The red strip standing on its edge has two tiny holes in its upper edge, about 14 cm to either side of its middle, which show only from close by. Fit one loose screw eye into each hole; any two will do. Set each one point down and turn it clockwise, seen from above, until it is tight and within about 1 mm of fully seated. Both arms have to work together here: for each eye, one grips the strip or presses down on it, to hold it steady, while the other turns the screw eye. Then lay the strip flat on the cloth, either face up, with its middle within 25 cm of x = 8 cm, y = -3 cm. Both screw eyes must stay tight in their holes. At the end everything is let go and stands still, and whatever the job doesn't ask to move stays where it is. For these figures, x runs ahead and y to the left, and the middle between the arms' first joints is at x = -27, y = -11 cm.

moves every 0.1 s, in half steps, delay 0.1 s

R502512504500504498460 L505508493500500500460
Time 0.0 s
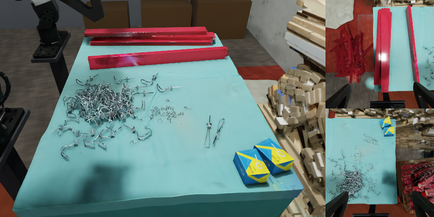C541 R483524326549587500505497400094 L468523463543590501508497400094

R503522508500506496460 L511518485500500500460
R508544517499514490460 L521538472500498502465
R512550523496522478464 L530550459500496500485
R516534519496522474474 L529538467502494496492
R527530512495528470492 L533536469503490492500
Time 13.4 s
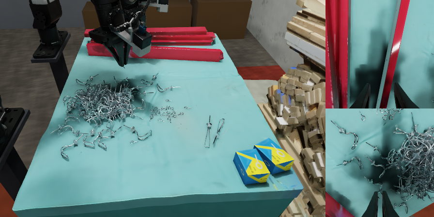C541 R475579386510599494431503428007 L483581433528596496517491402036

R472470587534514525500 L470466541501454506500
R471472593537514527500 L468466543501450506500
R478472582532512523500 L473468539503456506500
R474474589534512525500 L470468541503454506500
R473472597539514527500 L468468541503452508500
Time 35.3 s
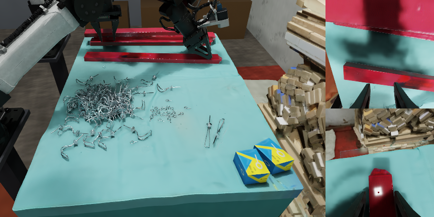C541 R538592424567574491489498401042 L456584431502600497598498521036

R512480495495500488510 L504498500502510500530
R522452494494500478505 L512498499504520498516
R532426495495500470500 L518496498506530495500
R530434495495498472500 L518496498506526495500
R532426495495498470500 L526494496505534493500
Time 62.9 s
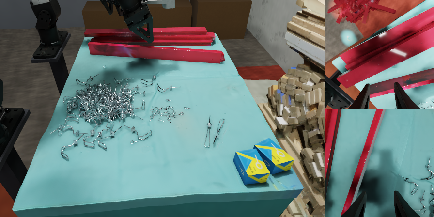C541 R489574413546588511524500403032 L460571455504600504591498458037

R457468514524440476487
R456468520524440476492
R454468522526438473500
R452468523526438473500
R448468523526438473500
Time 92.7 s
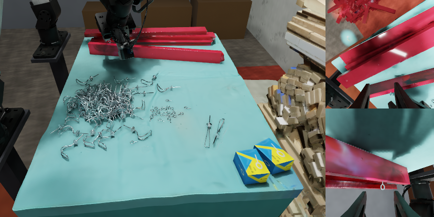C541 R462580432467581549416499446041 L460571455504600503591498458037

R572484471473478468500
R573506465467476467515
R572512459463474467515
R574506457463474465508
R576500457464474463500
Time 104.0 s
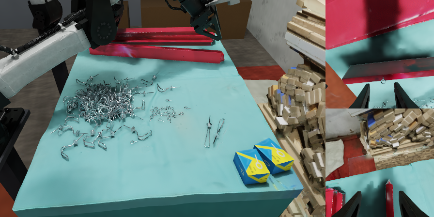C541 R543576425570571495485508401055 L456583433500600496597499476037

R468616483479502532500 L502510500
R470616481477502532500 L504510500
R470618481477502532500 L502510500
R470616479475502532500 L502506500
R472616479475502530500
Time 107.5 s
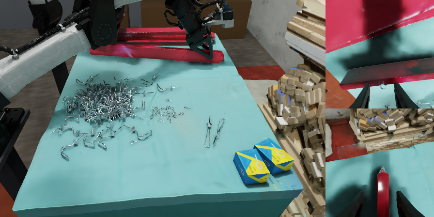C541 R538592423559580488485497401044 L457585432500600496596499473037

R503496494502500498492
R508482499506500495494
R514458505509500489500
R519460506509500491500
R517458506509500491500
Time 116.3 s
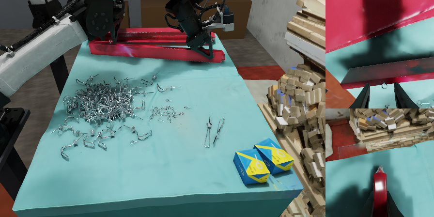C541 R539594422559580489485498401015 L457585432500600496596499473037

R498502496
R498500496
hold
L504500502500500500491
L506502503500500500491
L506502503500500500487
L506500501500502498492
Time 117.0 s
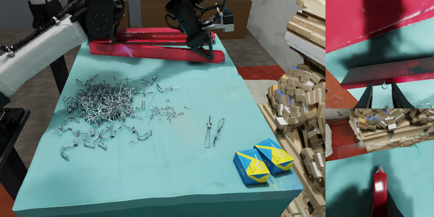C541 R539594422559580489485498401015 L456585432500600496596499473025

L506498501500502498495
L508498501
L508498501
L508498499
L506498499500502498491
L508498501500500498491
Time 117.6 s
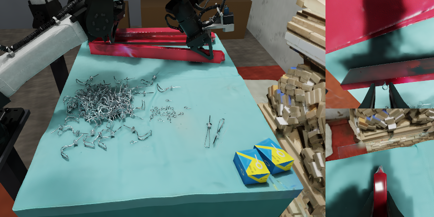C541 R539594422559580489485498401015 L456585432499600496596500473017

L506498499500500498488
L502498502500500498490
L498498502500500500493
L498498502500500500495
L498498502500498500495
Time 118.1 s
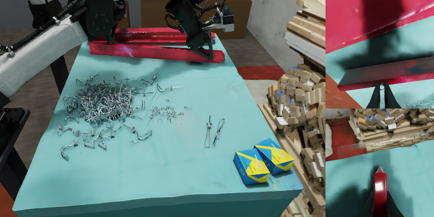C541 R539594422559580489485498401015 L458585432501600496596498472007

L498498502500504500494
L498500502500510500494
L498500500500526500494
L498500500500540500494
L498500500500574500494
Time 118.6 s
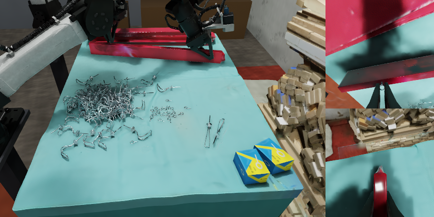C541 R539594422559580489484498401015 L458585432501600496593498463007

L498500500500606500494
L498502500500630500494
L498502500500640500494
L498502500500646500494
L498502500500650500494
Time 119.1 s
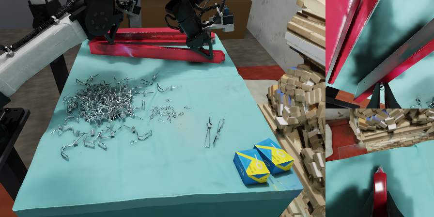C541 R539594422559580489484498401015 L458585433498600496547498412007

L498502500500652500494
L498504500500654500494
L500500500500500500494
L500500500500500500494
L500500500500488500494
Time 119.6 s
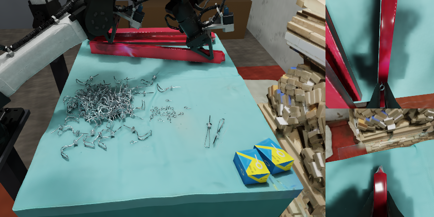C541 R539594422560580489483499401015 L458585433497600498498498400007

hold
hold
L500500500500500500520
L500500500500500500520
L500500500500500500516
hold
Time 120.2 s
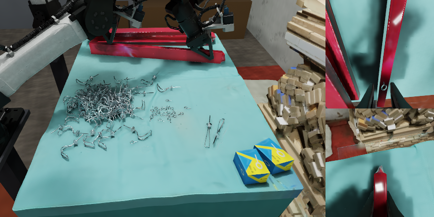C541 R539594422560579489484498401015 L458585433497600498498498400025

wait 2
L500500498500468500500
L500500498500436500500
L500500500500414500500
L500500500500406500500
L500500500500428500500
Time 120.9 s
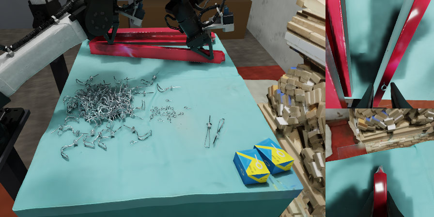C541 R539594422560579489484498401015 L458585433497600497527498404026

L500500498500454500500
L500500500500474500500
L500500500500484500500
L500500500500490500500
L500500498500492500500
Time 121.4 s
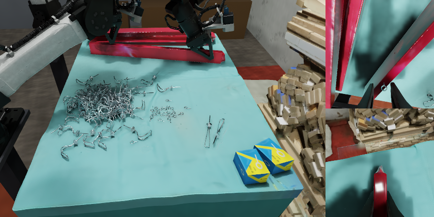C541 R539594422560579489484498401015 L458585433498600497544498410026

hold
hold
hold
hold
hold
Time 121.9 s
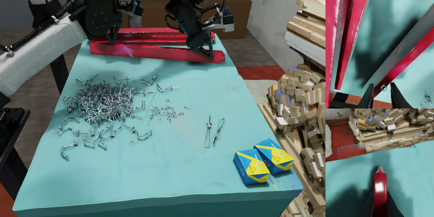C541 R539594422560579489484498401015 L458585433498600496547498412026

L502500496500502500493
L501502494500502500493
L502502496500500500484
L502500498500500500486
L502500498500500500490
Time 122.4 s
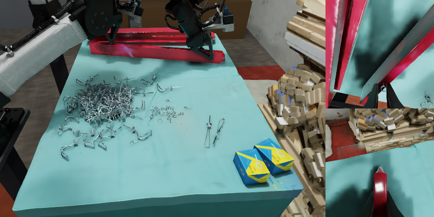C541 R539594422560580489484498401015 L458586433498600496547498412007

L500500498500500500494
L500500498500500500495
L500500498500500500495
L500500498500510500494
L500502498500522500494
L500502498500530500494
L500502498500538500494
L500502498500540500494
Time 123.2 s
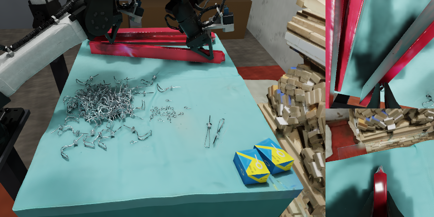C541 R539594422560580489484498401015 L458586433498600496541498409007

L500502498500540500494
L500500500500500500494
L500500500500500500494
hold
hold
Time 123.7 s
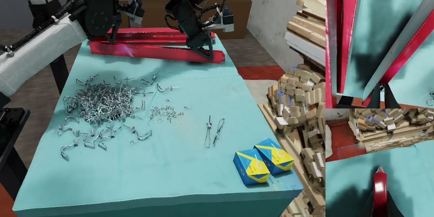C541 R539594422560580489484498401015 L458586433498600497537498407007

hold
L500500500500504500534
L500500500500502500534
L500500500500502500524
hold
hold
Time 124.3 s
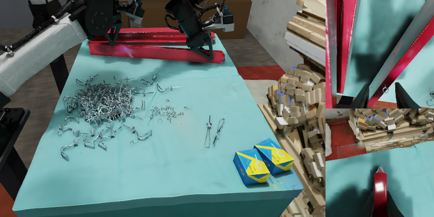C541 R539594422559580489485497401015 L458586433498600497537498407039

hold
R502500502502502502540
R500500502502502502540
R506500503502502498532
R508520501500504496511
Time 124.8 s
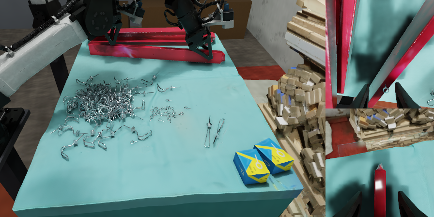C541 R538591422558581490486498401058 L458586433498600497536498407039

R508524499500504498505
R508524499
R508520499
R510512501
R516492500501502490500 L500492500
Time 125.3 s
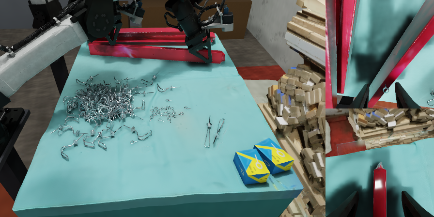C541 R537594422557582489486497401063 L458586433498600497536498407039

R524478500500502482500 L500484500
R534456497497502472500 L500472500
R542424496499500464500 L502464500
R546404494496498460500 L500460500
R550386495496498454500 L496460500
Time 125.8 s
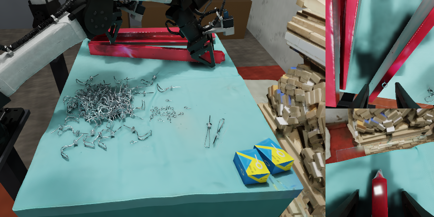C541 R541596421564575486484496401063 L459582433497600497536498407039

R554366499497498450500 L494468501
R556350501499498446500 L494476501
R544360502502498456500 L496482500
R534370499505500465500 L498482500
R524384494506500475500 L500480500
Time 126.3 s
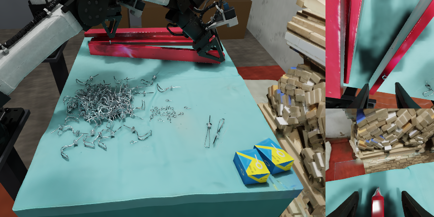C541 R548589420577562484484495401063 L458580433495600497536499407039

R518392478506502481500 L502476500499500494500
R515392466505504486500 L502476500499500494500
R514384453507506487500 L506476499499502492500
R515374442507506487500 L508476499499504490500
R502374434505508487500 L520482496499512486500
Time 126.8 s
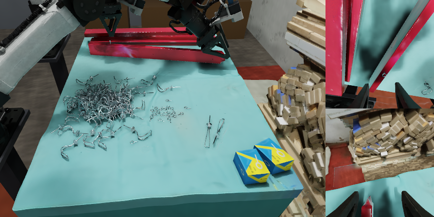C541 R550584413577560481480495402063 L459578433496600497536499407039

R492378432507508489500 L530484495500518480500
R468390437507510491500 L547490492501526472500
R452398442507512491500 L565494488501532464500
R462410463507510489500 L557496489501526466500
R455418466509512487495 L555498491501526468500
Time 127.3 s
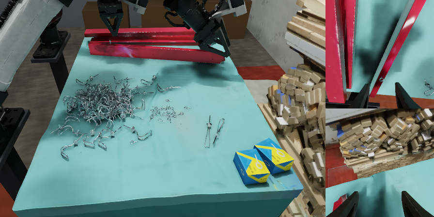C541 R544576400575562476474494404063 L464577432504600498522497403039

R442428463507516489495 L553502491501528468500
R434434460507516491491 L551504491501526470500
R436428458509516489491 L553506491501528468500
R427434455507516489491 L557504489501528466500
R427440455505514491491 L555504489499528468500
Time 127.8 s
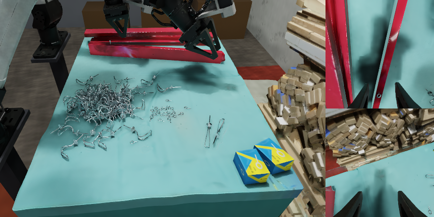C541 R533574390571563469465494407050 L471579431517599498506497400039

R429448452505514491491 L557504489499528468500
R433456446505512491491 L557504489499528466500
R434460442505512491491 L555508489499526468500
R440462441505510489491 L549512489499522472500
R450462438507510487491 L545512490498518474500
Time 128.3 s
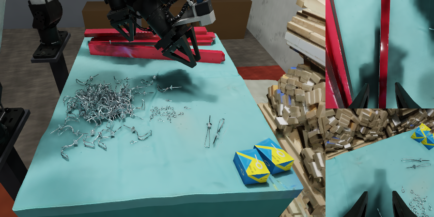C541 R519576378567565463458492410033 L478581429529596495489498401039

R452466436507510487491 L539516492498514478500
R456470434509512487491 L529520493497508484500
R457474432509512487491 L526518496495504486500
R462478437507510487493 L522514496495502488500
R465490443507508487500 L518510496495502490500
